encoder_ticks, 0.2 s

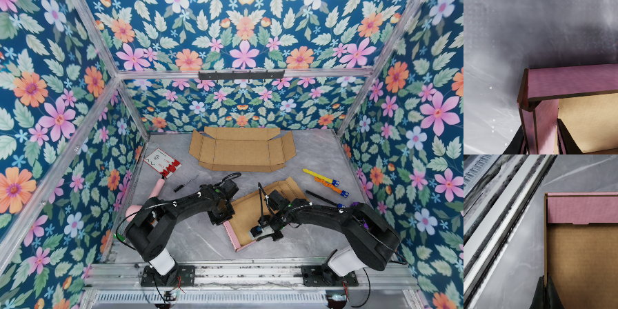R joints 41 89 40 -26 -41 -69, 128 -47 35, -31 60 -74, 89 45 -1, 3. L joints -42 95 56 -44 6 -67, 209 96 27, 0 -15 -99, 41 -90 13, 29. Camera -107 50 910, 61 1 -79, 0 -100 -2
2514,3056,2503,1753,1586,1260,3,1571,3128,2685,1545,2120,1289,29

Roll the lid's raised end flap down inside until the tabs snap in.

2515,3060,2496,1755,1609,1248,0,1571,3178,2738,1494,2056,1276,22
